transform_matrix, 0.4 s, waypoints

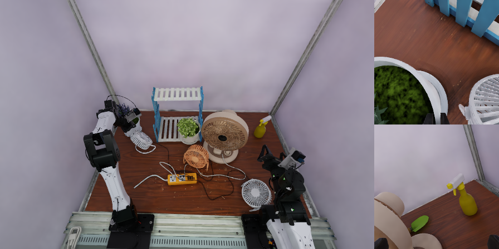R 237 -333 259, 98 -17 -5, -17 -89 -41, 93. L 506 384 115, 44 -34 -83, -77 -61 -16, 7. Camera -134 41 883, 65 1 -76, 0 -100 -1
right matrix: -0.028 -0.174 0.984 0.237 -0.412 -0.895 -0.170 -0.333 0.911 -0.411 -0.046 0.259; gripper: 0.093
left matrix: 0.451 -0.774 0.444 0.506 -0.712 -0.612 -0.344 0.384 0.538 -0.161 -0.828 0.115; gripper: 0.007

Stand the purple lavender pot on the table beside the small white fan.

right matrix: -0.029 -0.174 0.984 0.236 -0.412 -0.895 -0.170 -0.333 0.911 -0.411 -0.046 0.259
left matrix: 0.405 -0.750 0.523 0.524 -0.713 -0.617 -0.333 0.389 0.573 -0.238 -0.784 0.117; gripper: 0.000
